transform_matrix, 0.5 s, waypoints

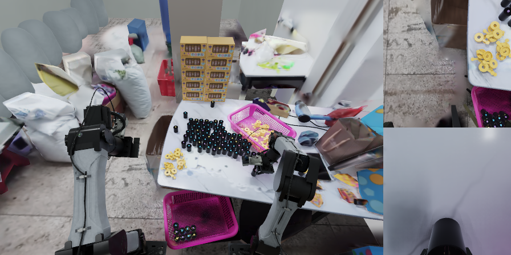R 354 -302 39, 0 21 -98, 100 -4 -1, 27. L 276 276 318, 50 1 -87, 0 -100 0, 92. Camera -96 19 846, 68 2 -74, 3 -100 0
right matrix: 0.044 0.999 -0.003 0.354 0.976 -0.043 0.215 -0.302 0.215 -0.012 -0.977 0.039; gripper: 0.027
left matrix: 0.867 0.002 0.499 0.276 0.000 -1.000 0.005 0.276 0.499 -0.005 -0.867 0.318; gripper: 0.092

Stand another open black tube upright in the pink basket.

right matrix: -0.044 0.999 -0.010 0.338 0.977 0.046 0.210 -0.267 0.210 0.000 -0.978 0.071; gripper: 0.017
left matrix: 0.866 0.003 0.499 0.276 0.000 -1.000 0.005 0.276 0.499 -0.004 -0.866 0.318
